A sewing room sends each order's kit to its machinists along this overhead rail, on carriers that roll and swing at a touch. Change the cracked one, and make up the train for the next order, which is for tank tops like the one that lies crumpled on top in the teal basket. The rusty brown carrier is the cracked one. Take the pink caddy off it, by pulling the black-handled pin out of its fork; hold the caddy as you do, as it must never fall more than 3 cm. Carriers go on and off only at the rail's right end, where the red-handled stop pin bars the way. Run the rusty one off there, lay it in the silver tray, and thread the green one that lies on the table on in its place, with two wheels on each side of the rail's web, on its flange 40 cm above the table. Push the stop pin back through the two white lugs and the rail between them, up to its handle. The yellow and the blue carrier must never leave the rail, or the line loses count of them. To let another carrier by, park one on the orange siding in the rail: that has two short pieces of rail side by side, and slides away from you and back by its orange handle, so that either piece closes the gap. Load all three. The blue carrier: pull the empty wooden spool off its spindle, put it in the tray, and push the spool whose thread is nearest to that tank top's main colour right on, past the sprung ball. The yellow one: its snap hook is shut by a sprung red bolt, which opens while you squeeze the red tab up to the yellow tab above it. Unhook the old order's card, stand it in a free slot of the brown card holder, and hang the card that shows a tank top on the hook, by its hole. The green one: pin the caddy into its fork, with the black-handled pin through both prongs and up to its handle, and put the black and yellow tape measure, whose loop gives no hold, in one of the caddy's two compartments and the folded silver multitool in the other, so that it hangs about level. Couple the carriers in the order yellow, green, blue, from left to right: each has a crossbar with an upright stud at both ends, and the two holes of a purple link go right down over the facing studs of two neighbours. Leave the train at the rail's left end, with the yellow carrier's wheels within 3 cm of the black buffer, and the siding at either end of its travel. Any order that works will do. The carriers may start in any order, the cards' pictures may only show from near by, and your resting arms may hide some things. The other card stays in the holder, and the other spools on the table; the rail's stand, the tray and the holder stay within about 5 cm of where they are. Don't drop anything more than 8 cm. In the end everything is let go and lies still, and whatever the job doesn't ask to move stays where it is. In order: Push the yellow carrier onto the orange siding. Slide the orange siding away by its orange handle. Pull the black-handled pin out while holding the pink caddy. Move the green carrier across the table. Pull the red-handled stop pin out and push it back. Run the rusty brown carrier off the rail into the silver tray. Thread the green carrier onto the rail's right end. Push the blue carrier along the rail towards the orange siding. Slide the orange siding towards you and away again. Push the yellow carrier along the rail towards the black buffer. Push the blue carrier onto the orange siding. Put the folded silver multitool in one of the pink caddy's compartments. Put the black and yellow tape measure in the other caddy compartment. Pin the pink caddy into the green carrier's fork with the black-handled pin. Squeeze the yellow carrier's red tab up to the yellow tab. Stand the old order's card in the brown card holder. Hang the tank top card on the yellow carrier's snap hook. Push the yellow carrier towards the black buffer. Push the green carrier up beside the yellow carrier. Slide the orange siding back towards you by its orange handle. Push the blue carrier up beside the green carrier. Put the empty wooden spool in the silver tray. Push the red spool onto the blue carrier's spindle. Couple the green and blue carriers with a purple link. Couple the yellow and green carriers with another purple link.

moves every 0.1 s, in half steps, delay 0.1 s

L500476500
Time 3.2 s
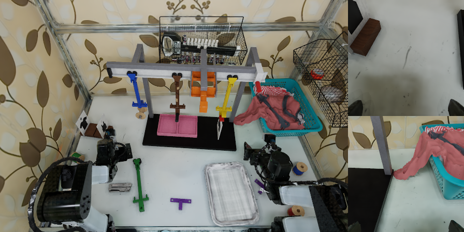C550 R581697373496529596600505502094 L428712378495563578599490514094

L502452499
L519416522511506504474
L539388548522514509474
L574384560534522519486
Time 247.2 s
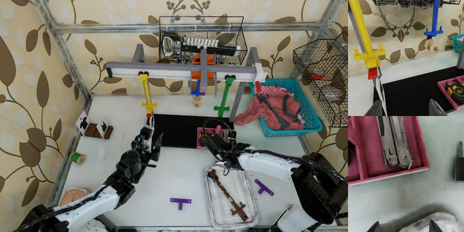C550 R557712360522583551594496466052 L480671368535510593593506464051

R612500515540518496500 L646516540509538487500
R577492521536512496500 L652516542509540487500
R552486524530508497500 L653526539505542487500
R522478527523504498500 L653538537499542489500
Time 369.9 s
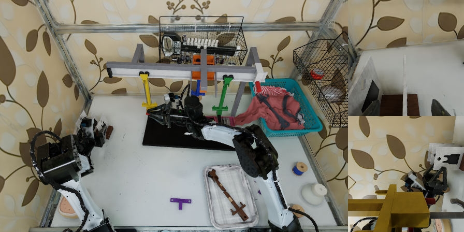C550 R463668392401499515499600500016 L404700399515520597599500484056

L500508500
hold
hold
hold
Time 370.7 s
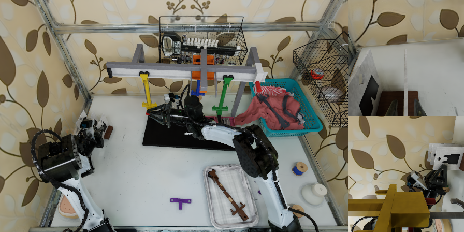C550 R463668392401499515499600500016 L404701400515520597599499485005

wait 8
L499494498
L499488498
L502474499
L502460499
L515458490497502499499
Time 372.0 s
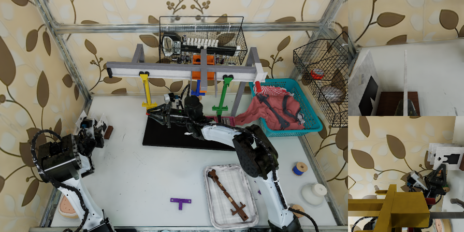C550 R463668392401499515499600500016 L404701400515520597599499485002

L529458482496504502499
L558466472497506504499
L583480464498510505499
L610486457499514507499
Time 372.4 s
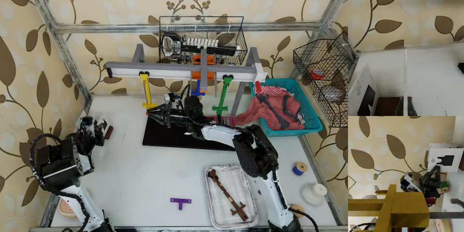C550 R463668392401499515499600500016 L411695397517521596598500482002

L622482454503514510499
L633472449507514514499
L637462449512514516499
L629460450512512516499
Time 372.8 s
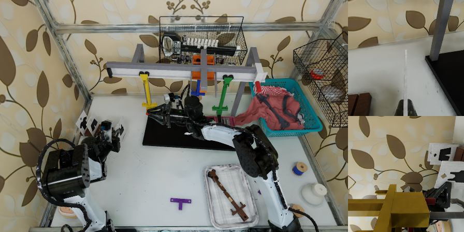C550 R463668392401499515499600500016 L435695389528523593596503471002

L619462453513508514499
L588466471511504513499
L565472486509500509499
L533476517506496508499
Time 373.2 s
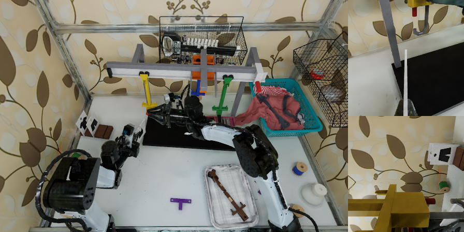C550 R463668392401499515499600500016 L456691383537521591591510461002

L515478540504494505499
L501476557504494505499
L498488561501496506499
L504492545495498504499
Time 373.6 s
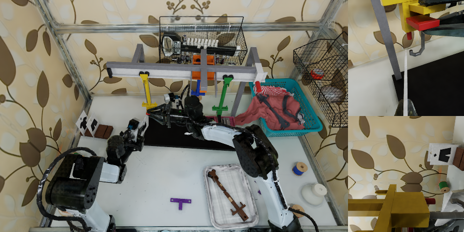C550 R463668392401499515499600500016 L457687392534517593592513464002

L509486531
L511486517
L509488509
L505492502
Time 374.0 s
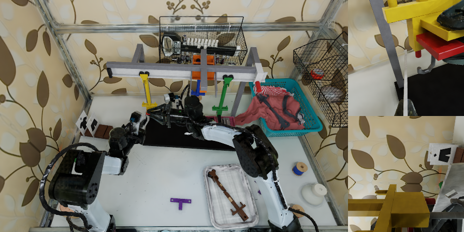C550 R463668392401499515499600500016 L459685396533519592592513464002

L502494499
L502490499
L502486499
L502486499
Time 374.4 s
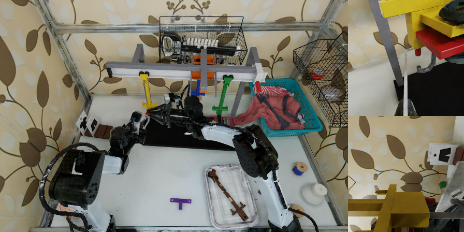C550 R463668392401499515499600500016 L458686396533521592592513464002

L502486499
L502486499
L502484499
L502484499
L502486499
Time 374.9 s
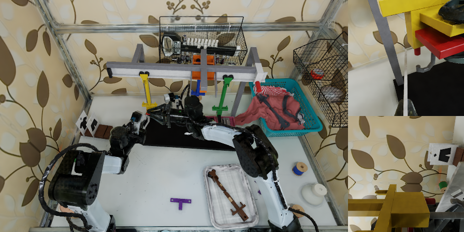C550 R463668392401499515499600500016 L459686396533521592592513464002

L500492500
hold
hold
hold
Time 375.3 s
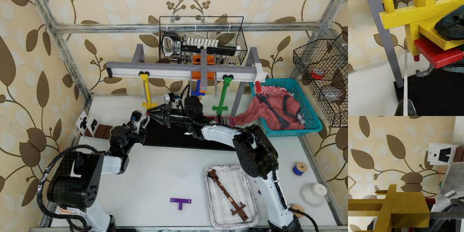C550 R463668392401499515499600500016 L459685396533520592592513464002

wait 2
L498498501504500503499
L496496502506498508499
L495490504512498521499
L495484504518500529499
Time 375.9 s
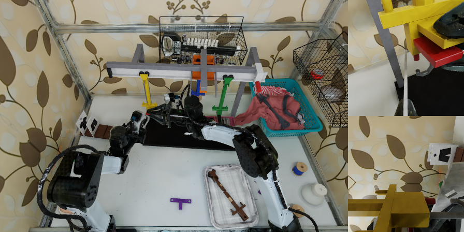C550 R463668392401499515499600500016 L458685396532520593592517465002

L496480506523500538499
L496476506526500545499
L495478507528500549499
L495482507528500553499
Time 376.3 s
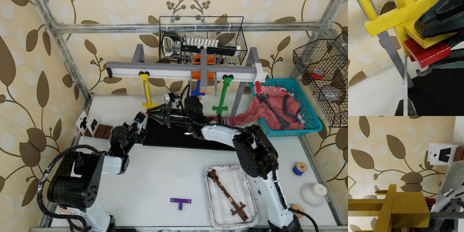C550 R463668392401499515499600500016 L458684397529518594586538466002

L496484506525500548499
L503488505520500541499
L506492504514500529499
L508496503510500520499
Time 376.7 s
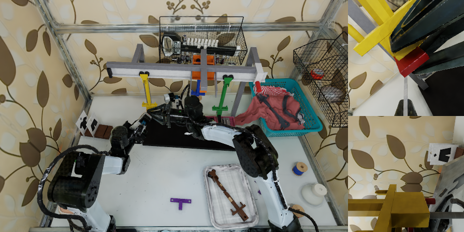C550 R463668392401499515499600500016 L458682397526515595576557470002

L505500502505500511499
L503502501502500504499
hold
hold
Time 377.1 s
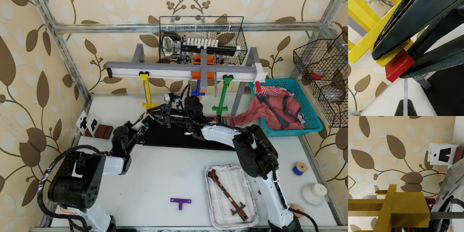C550 R463668392401499515499600500016 L458682397525515596572563471002

hold
hold
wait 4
L503504501
L501504502
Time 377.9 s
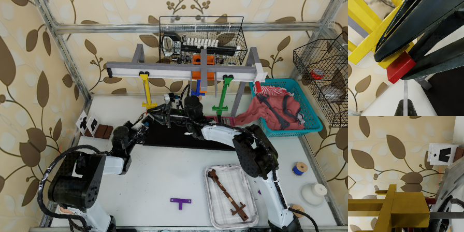C550 R463668392401499515499600500016 L458681397525514596572563472002

L500504500
hold
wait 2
L497506499500502500499
L495510498501502502499
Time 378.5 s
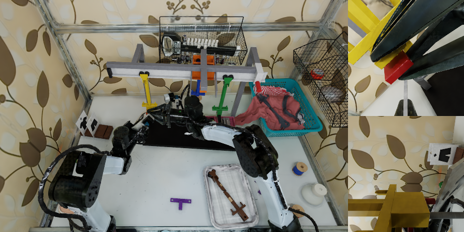C550 R463668392401499515499600500016 L459682398525514596572563472002

L497508499
L498502501502500504499
hold
hold
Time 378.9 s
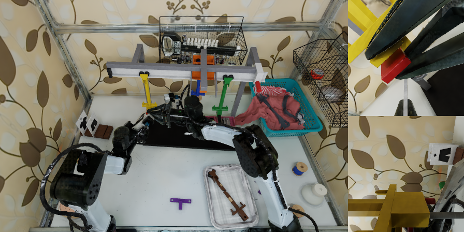C550 R463668392401499515499600500016 L459682398525514596572563472002

hold
hold
L503502496
L505502497
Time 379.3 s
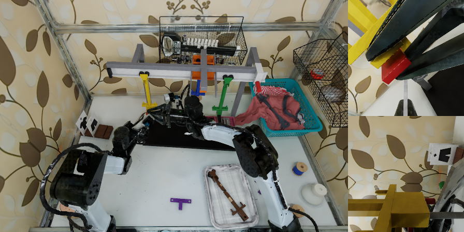C550 R463668392401499515499600500016 L459682398525513596572564472002

L507502497
L507504497
L506506495499500498499
L506508495
L506512495497500495499
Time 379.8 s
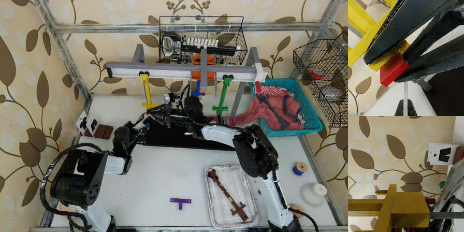C550 R463668392401499515499600500016 L459682398526513596572564472002

L506516495497498495499
L506514495497498493499
L506514495496498491499
L505512493494500487499
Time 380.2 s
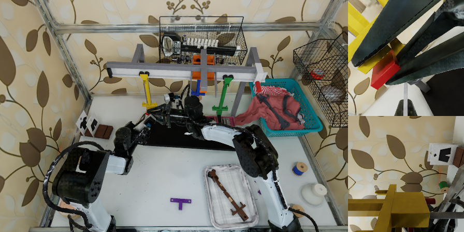C550 R463668392401499515499600500016 L460683398526512596572563472002

L507512492493502486499
L510512493490502480499
L513512494489504477499
L513516494485504474499
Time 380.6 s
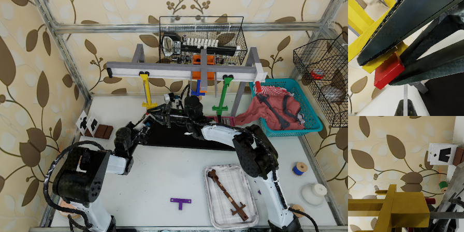C550 R463668392401499515499600500016 L460683398526512596576558472002

L515518495484504472499
L517520494483504470499
L517520494481504469499
L518518496482504467499
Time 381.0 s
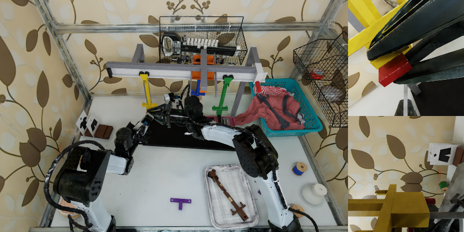C550 R463668392401499515499600500016 L461683398528513595583548470002

L520518495481504465499
L520516495480506463499
L522518496479506461499
L521520492480502463499
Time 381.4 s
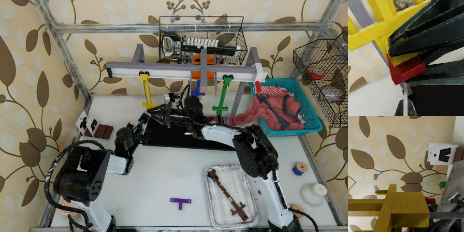C550 R463668392401499515499600500016 L462684398529513595590530468002

L519522489481496465499
L519522489482492469499
L519524489483490470499
L519524489486492476499
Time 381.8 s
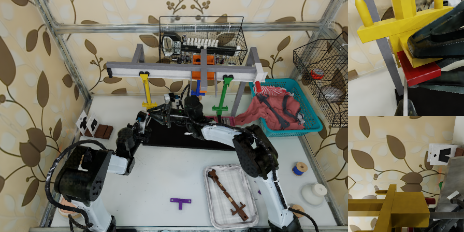C550 R463668392401499515499600500016 L463684398526514596595515472002

L518524487489494481499
L517522489489498487499
L517522489491502491499
L517522489491504495499
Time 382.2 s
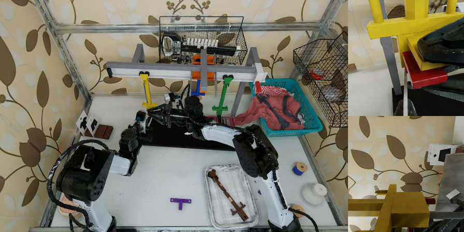C550 R463668392401499515499600500016 L463684398522513597597507477002

L517522489492506497499
L516522488493506499499
L516522488493506499499
L516522488491506500499
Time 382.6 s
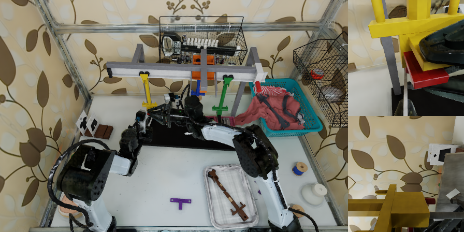C550 R463668392401499515499600500016 L463684398522513597597506477002

L516522488491508500499
L514522489491508500499
L514522489492508502499
L515520490492508502499
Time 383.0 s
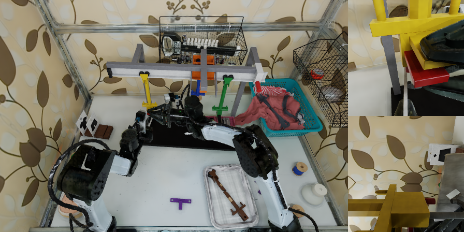C550 R463668392401499515499600500016 L463684398522513597597505478002

L514518491492508502499
L514518493494508501499
L514518493495506503499
L510516493495508507499
L508514494496510511499
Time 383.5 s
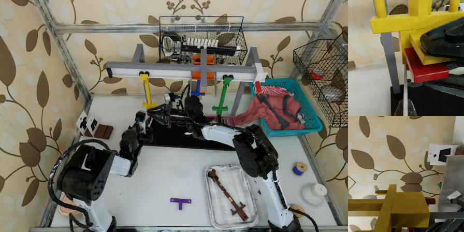C550 R464668392401499515499600501016 L464684397522513597597504477002

L505510497498510519499
L484496508505502524499
L483490511509504531499
L483486511511506537499
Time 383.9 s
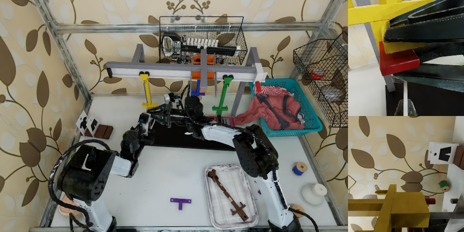C550 R463668392401499514499600500016 L466686396527515595595512471002

L483484511513508540499
L483482511512508543499
L483480511515506544499
L485480510515506544499
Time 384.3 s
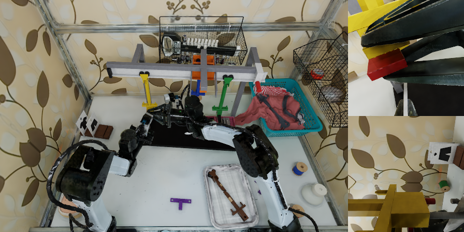C550 R463668392401499514499600500016 L465686396528516595590530468002

L481476511516502541499
L479474512517500540499
L479472508519498540499
L478470506519498540499
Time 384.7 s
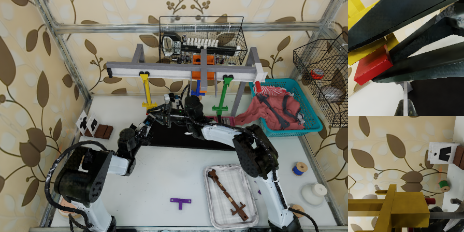C550 R463668392401499514499600500016 L463686397527517595582548468002

L478472504517498534499
L478474504514498529499
L479474503512496521499
L479476503510496515499
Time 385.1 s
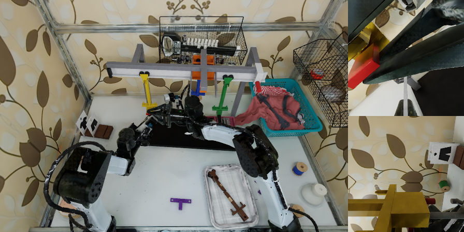C550 R463668392401499514499600500016 L462685397526517595575559469002

L482474504509496509499
L487472506509496505499
L487472506510496502499
L487472506509496500499
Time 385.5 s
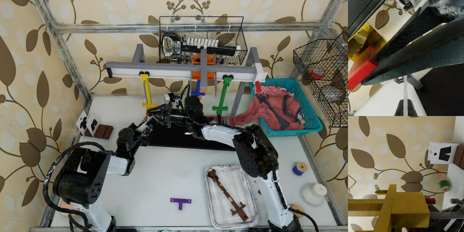C550 R463668392401499514499600499016 L462685397526517595573561470002

L487472506509496500499
L487472506509496500499
L487472506509496500499
L487472506509496500499
L487474506509496500499
L487474506509496500499
L489474505509496500499
L489476505508496498499
L491478504506496499499
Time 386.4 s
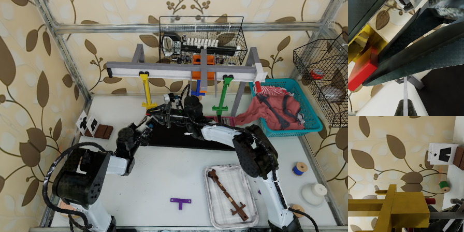C550 R463668392401499515499600500016 L462684397526516595572563470002

L492482506506496499499
L494488505
L494490505
L494490505
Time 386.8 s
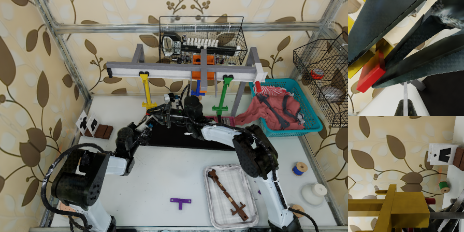C550 R463668392401499515499600500016 L462683397526515595572563471002

L495490504
L497490504
L497490504
L495490504
L495490504
L497490504
L499490503
L499490503
L499492503
L499492503
L499496503
hold
L501518497492500502499
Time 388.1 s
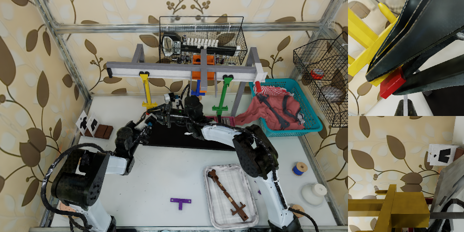C550 R463668392401499515499600501016 L461679398525509596573564475002

L500524496489500501499
L496524497489500501499
L492522497489500501499
L490520498492500502499
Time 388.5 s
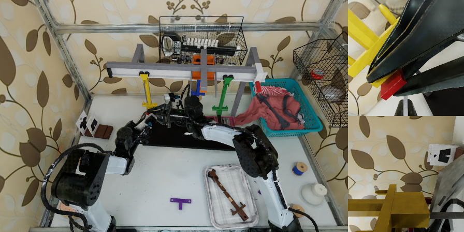C550 R463668392401499515499600501016 L461680398525510596573564474002

L486516498494500501499
L481514498494502501499
L483520493490502494499
L484528490486502489499
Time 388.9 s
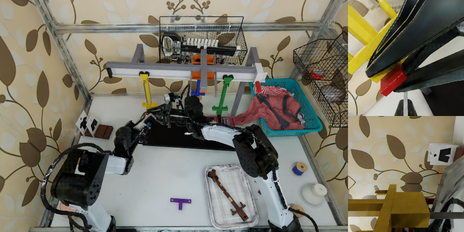C550 R463668392401499515499600500016 L460681398527511596573563472002

L486528489483502479499
L486528489479500470499
L489526492476498460499
L494522496475498454499
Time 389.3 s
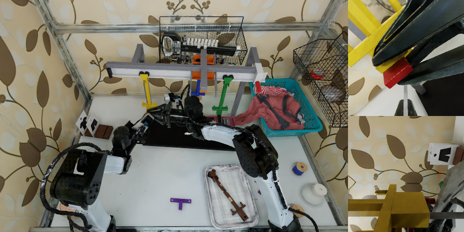C550 R463668392401499515499600500016 L460682398529513595577555468002

L497522495473498449499
L505526493472502447499
L506524495474502451499
L506520495477502453499
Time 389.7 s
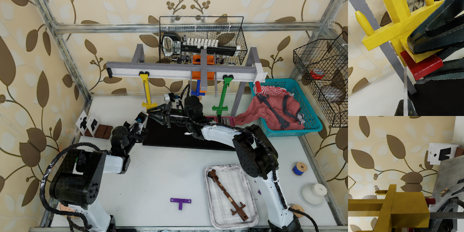C550 R463668392401499515499600500016 L459682398531514594589531466002

L504522494479502466499
L499524494483500475499
L497526495486500485499
L497524495488500490499
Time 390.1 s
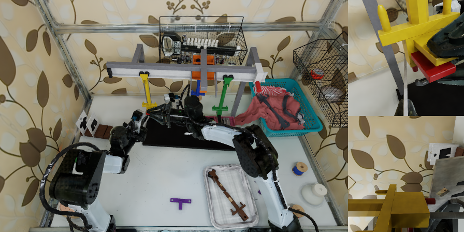C550 R463668392401499515499600500016 L460682397533515593592516465002

L499524494488500495499
L497524495489502496499
L497524495490502498499
L497524495490502498499
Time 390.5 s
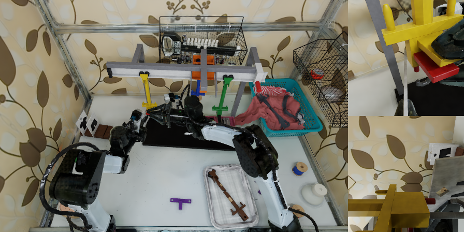C550 R463668392401499515499600500016 L459682397534515593592514464002

L500524496493500499499
L502520495493500499499
L500518496
L500518496
